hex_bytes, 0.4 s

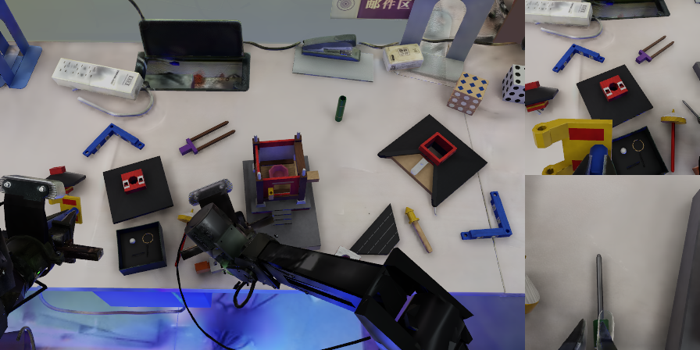R -88 841 359, -23 75 62, 92 -4 39, 7. L -289 637 285, 13 57 81, 99 -1 -16, 10. Camera 862, -1 88 48, 100 1 0

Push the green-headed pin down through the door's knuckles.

80B7EB7F48077EC7F9BA0800800800800800800FFF
